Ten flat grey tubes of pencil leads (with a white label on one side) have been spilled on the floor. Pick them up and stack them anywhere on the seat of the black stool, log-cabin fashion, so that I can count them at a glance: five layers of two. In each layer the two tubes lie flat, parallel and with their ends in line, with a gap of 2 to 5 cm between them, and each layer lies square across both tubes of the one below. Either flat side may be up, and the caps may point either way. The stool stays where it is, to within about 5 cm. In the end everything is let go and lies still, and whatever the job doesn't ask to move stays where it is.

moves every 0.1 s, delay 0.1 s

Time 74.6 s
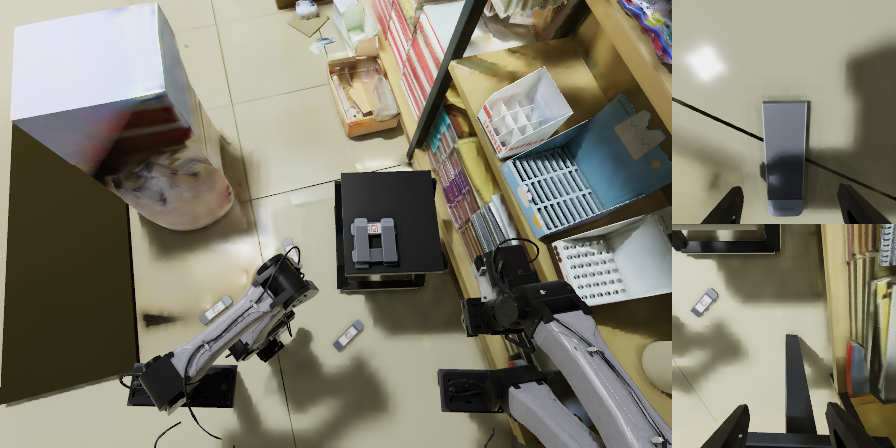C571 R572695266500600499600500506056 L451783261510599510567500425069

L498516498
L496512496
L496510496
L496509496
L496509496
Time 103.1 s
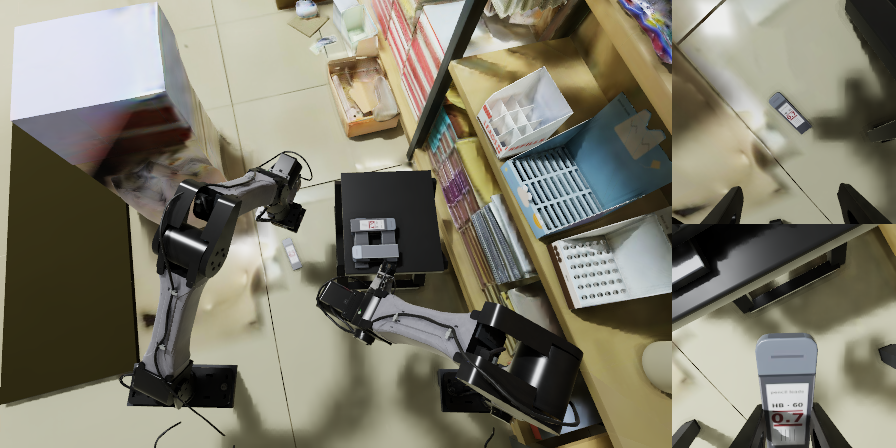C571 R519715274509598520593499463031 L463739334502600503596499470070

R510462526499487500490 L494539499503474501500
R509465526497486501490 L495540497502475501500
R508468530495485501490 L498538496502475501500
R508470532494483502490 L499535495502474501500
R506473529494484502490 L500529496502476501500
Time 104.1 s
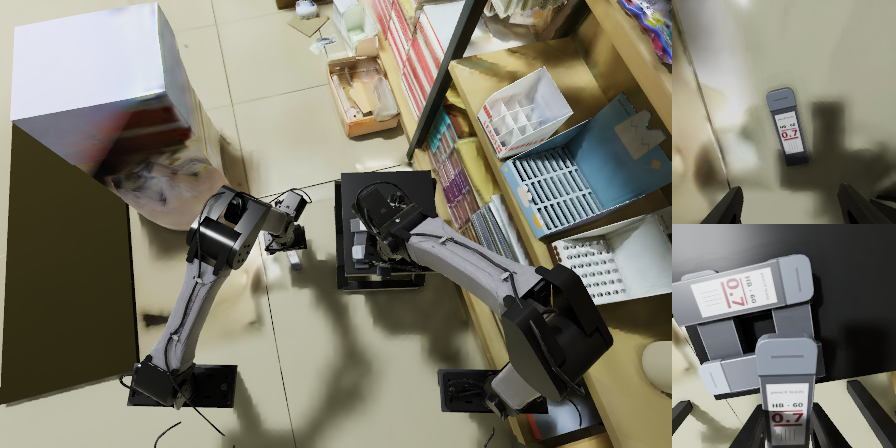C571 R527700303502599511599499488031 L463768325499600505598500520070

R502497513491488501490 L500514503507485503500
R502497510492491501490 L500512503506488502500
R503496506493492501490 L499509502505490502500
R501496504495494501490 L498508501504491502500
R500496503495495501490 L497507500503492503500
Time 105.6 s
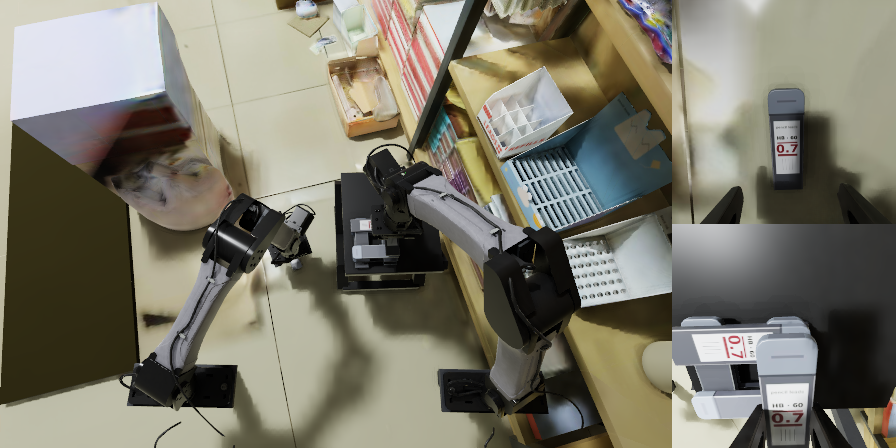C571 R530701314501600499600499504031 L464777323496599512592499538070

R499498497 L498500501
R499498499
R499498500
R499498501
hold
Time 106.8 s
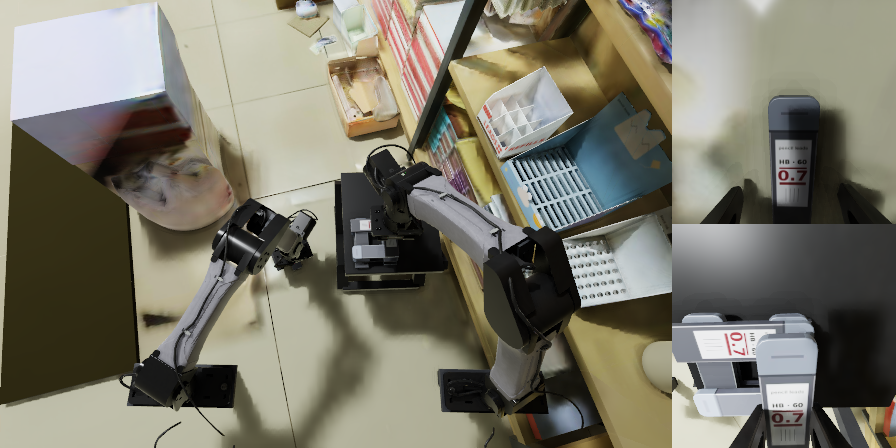C571 R530701314500600498600500504031 L464786322493599511591501540070

R500517499 L502506506
R499514499 L501502503
R499512499 L501501503
R500512498 L501500503
R500511498 L501500503
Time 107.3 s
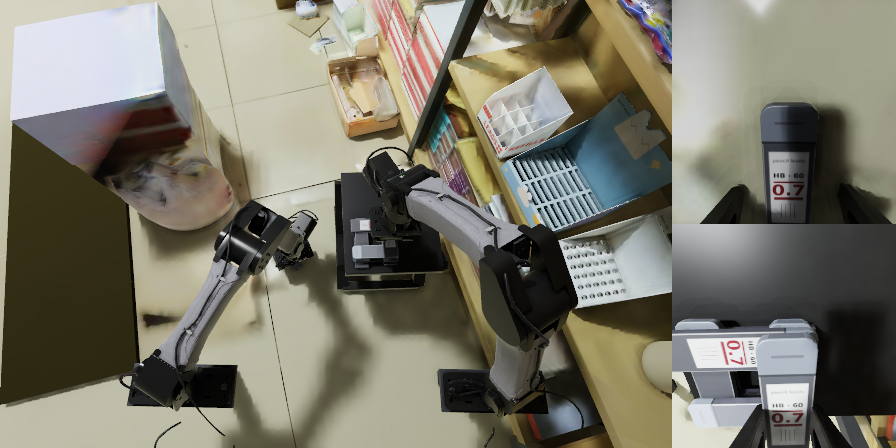C571 R530703314500600498600500504031 L465788323494599512591501541070

R500511497 L501500503
R500511497 L501500503
R500511498 L501500503
R500509498 L501500503
R500505500500499500526 L500500502500499500460
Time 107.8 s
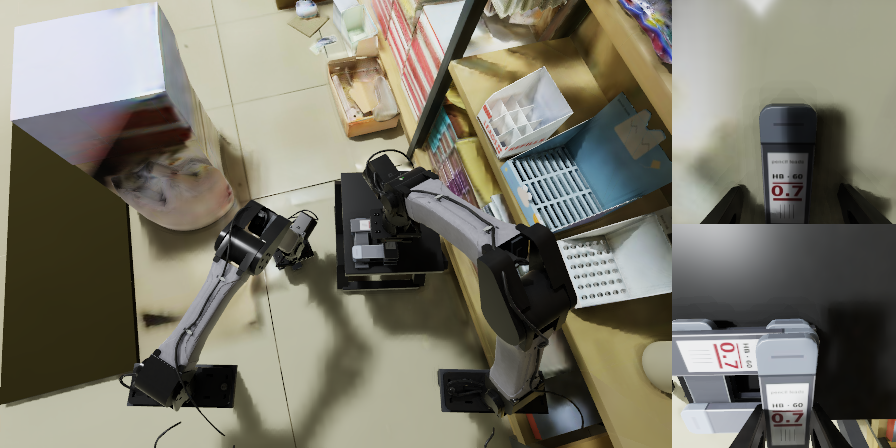C571 R530706313500600498600500504031 L465788323494599512591501541070

R500501501501500500526 L500500502500499500460
R500500500501500500523 L500500501500500500460
L499500499500500500468
L499500499500500500470
R500498500 L499500499500500500470
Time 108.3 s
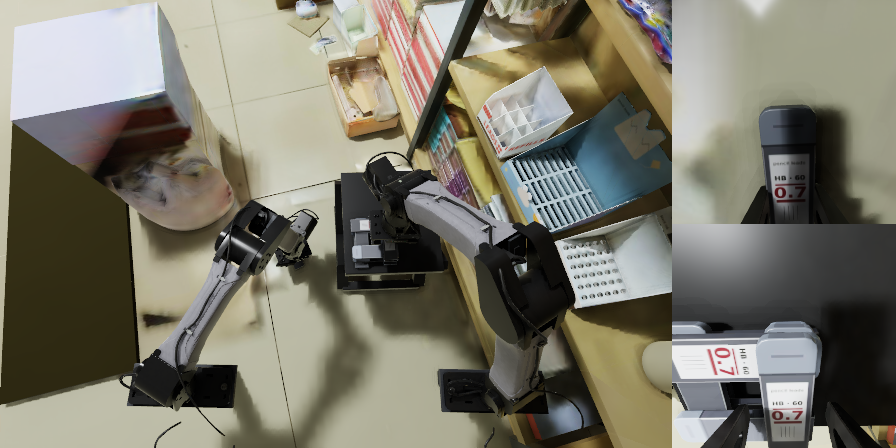C571 R530707313500600498600500505056 L465788324494599513591500541031

R500498500 L499500499500500500470
R500482500 L499491499
R500466501 L499483499
R504462495499500500500 L496469499497500499490
R508461491 L495454501494501497490
R513465485498500501500 L499442509493502495490
R515471482 L501435514492502492490
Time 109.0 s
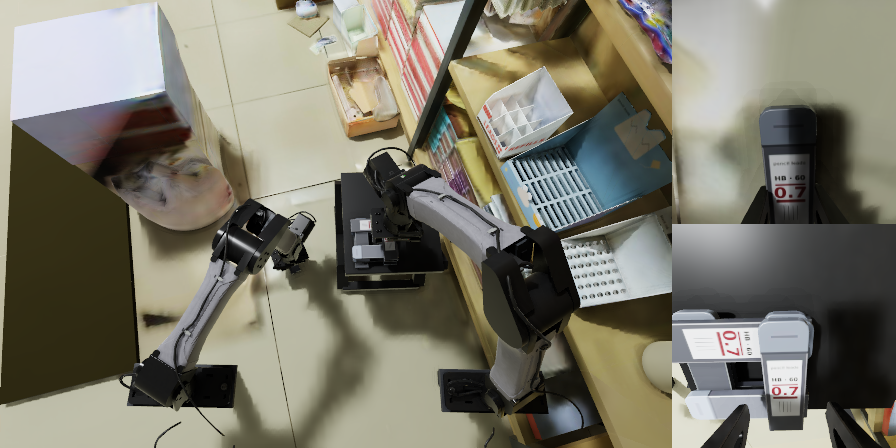C571 R531700312500600498600500505056 L462782321493599507591504541031

R518478480496500500500 L500435510490503492490
R519482479495500499500 L498440499487505493490
R518483481496501500500 L499442490486506494490
R517482481497500500500 L500442486487507495490
R517482481497500501500 L502439486488507495490
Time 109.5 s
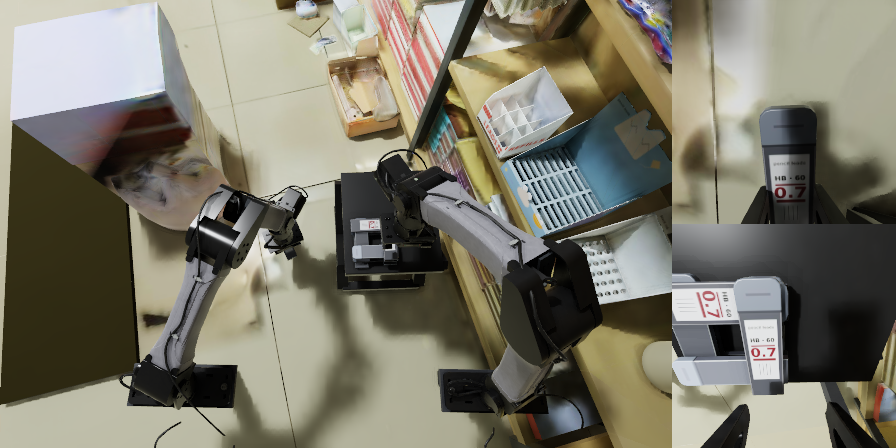C571 R536697307502600494600499505056 L462765326499600501592501540031

R513483485 L502448489491505495490
R513484485 L505448490493505496490
R514485484498501501500 L505447488494505497490
R516485481497501501500 L507441486494506497490
R513485485 L508448489496506497490
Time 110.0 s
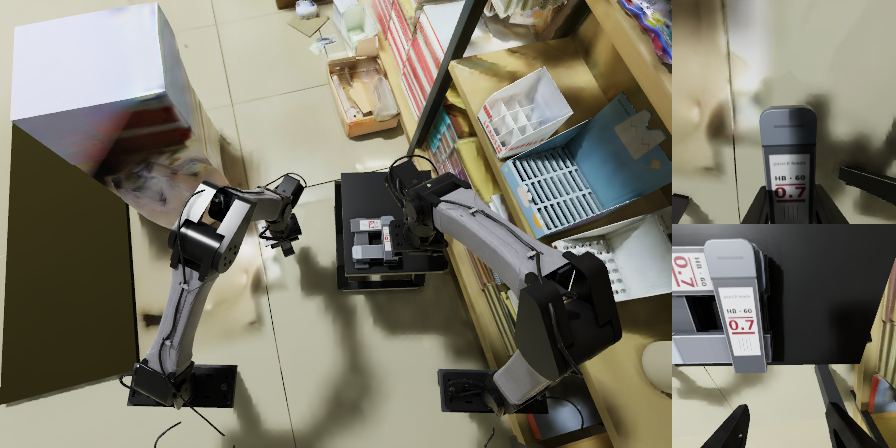C571 R540695302502600492600499505056 L462750324500600494593502536031

R513486485 L511447490497506497490
R513487483498500501500 L514448486498507498490
R516487481 L517444482498508499490
R513486485 L515450485499507498490
R513487485498500501500 L515449487501507499490
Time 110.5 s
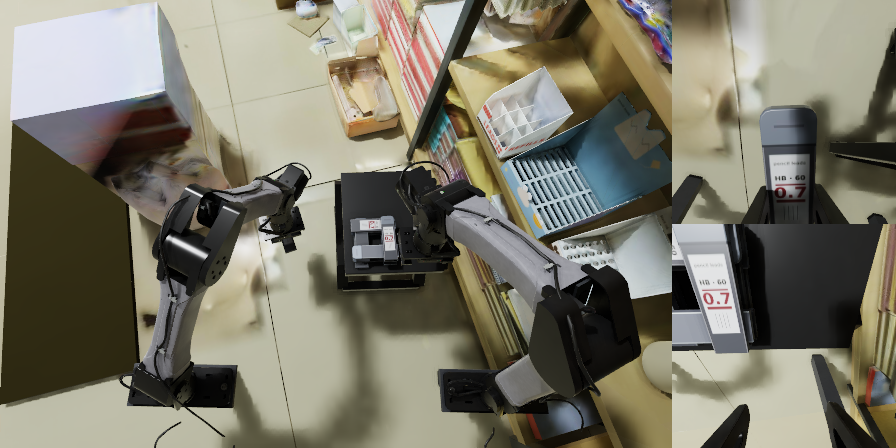C571 R544694298501600490600499505056 L466735323500600495595501530031

R513488484 L514450485502507500490
R515489480 L516447483503507501490
R513488483 L514453486503506501490
R514488482498500501500 L516454488505506501490
R517489480 L517455487506506502490
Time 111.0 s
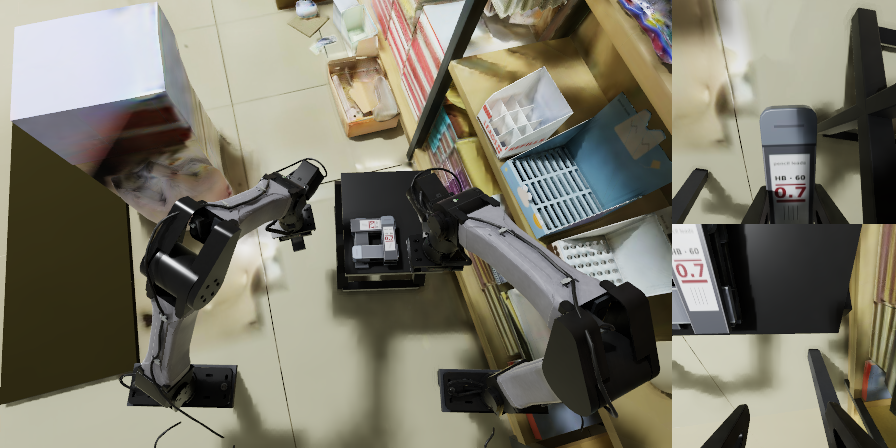C571 R548692294501599489600499505056 L474721321500600500598499522031

R519490476 L520452487508506503490
R518490477 L527450488510507502490
R516491479 L531451490512507501490
R515492480 L533452493513507501490
R512493484 L526458498511504500490
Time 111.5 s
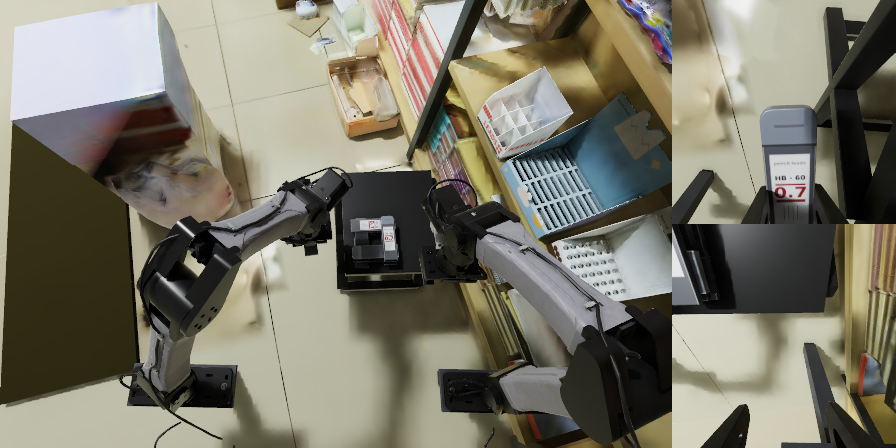C571 R554692286501599489600499505056 L485710315497599511599502510031

R518495478501500500500 L530461500510503499490
R524498471503500501500 L533464501508503499490
R530500466505501501500 L538465500508503499490
R523499477506500501500 L532473498506503499490
R519500485507499501500 L525488495500501501490
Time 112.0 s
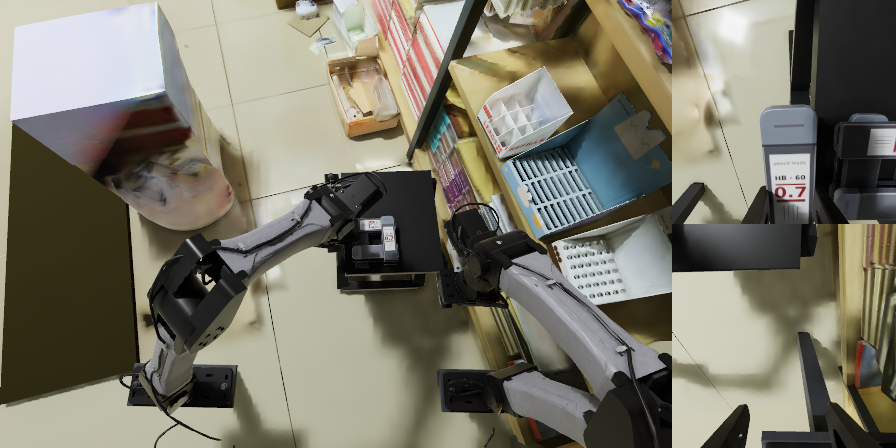C571 R562693276500599489600500503056 L499699315500598522600499504031

R516501489506498500500 L517499495495499503490
R517502489506499500500 L516501496494499503490
R515500492506499500500 L513499495494499502490
R514499494506499499500 L511496494494499501490
R512499496505498499500 L511495492494500500490
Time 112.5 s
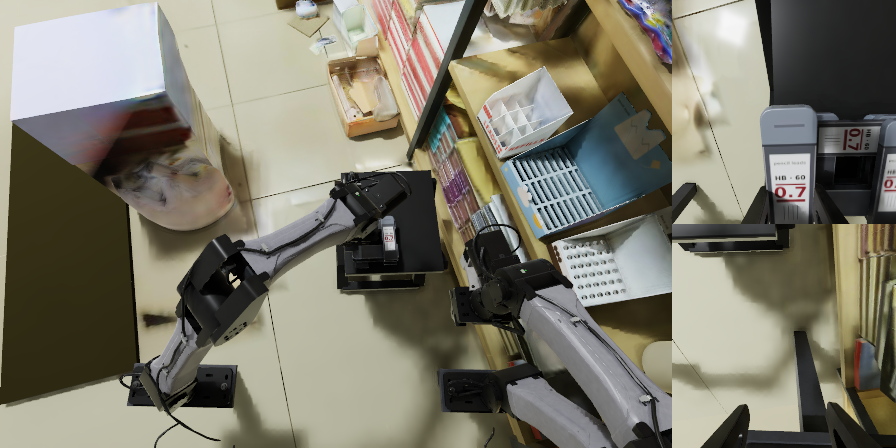C571 R567695269498600493600502503056 L507700316499598521600500504031

R511499497505498499500 L511496491494500500490
R511499497504499499500 L509497490494500500490
R510499497504499499500 L510497490494500500490
R510499497504499498500 L510497490494500500490
R508499498504499498500 L508497491495501499490
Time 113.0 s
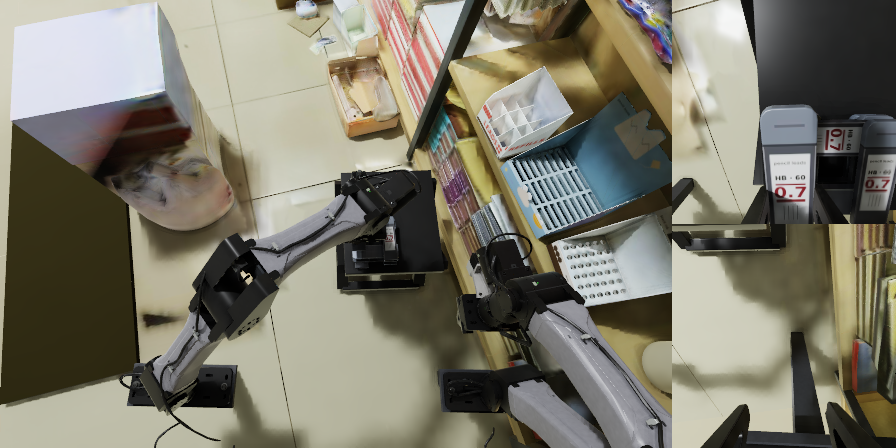C571 R570695267498600495600502504056 L511700316498598518600501505031

R507498500503500498500 L505497491495501499490
R505497501503500499500 L502497491496500500490
R505497502503500499500 L502496492496500500490
R504497502503500499500 L502496493497500499490
R504497502503500499500 L502496493497501499490
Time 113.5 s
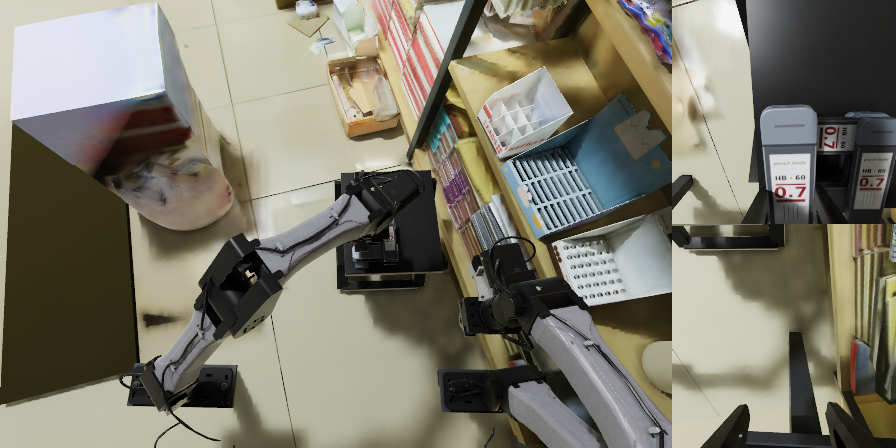C571 R571696266498600496600502505056 L513700316498599516600501505031

R503498501 L502496493
R503499500 L501496495
L501496498
L501496500
L501496501
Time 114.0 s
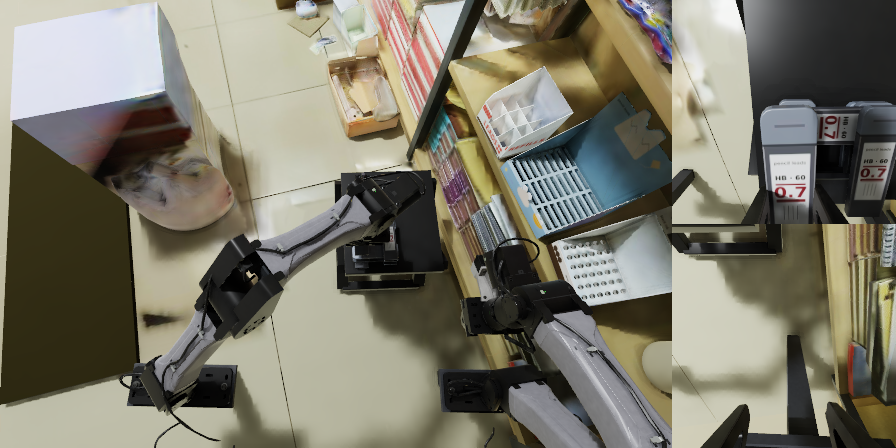C571 R572695266499600499600501505056 L513700314498599513600501504031

L501497502
L501497502
L501497501
L500497501
L500498501
L500498501
L500498501
L500498501
L500498501
L500498501
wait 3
L501505498
L501512495500502500490
L501516495
L501518495
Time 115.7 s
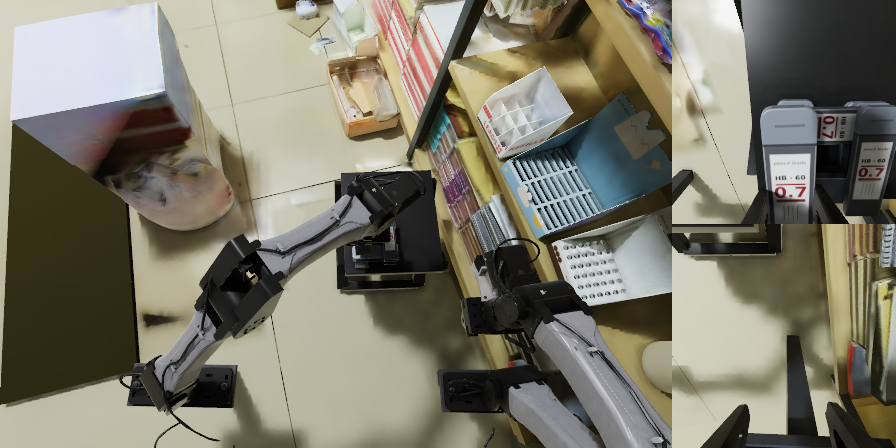C571 R572695266499600499600501505056 L513700313498599513600501504031

L503514498
L503512499
L503511499
L501511498
L501510498
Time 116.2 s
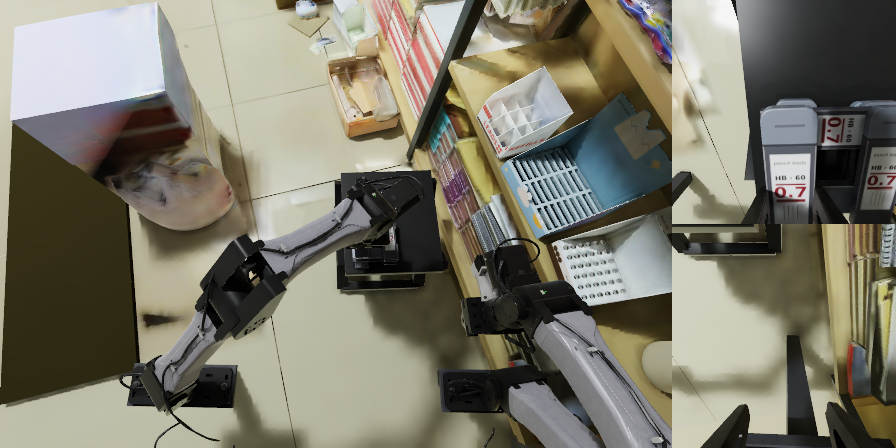C571 R572695266499600499600501505056 L513703313499599514600501504031

L501510497
L501509497
L500509498
L500508498
L501505499
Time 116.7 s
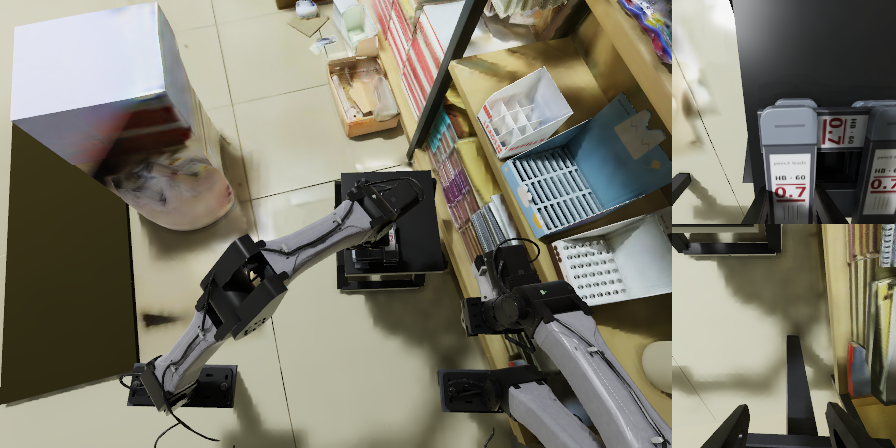C571 R572695266499600499600501505056 L513704313499599514600501503031

L501503500500500500526
L501502500500500500526
L500502500500500500523
L499502500
L499502499
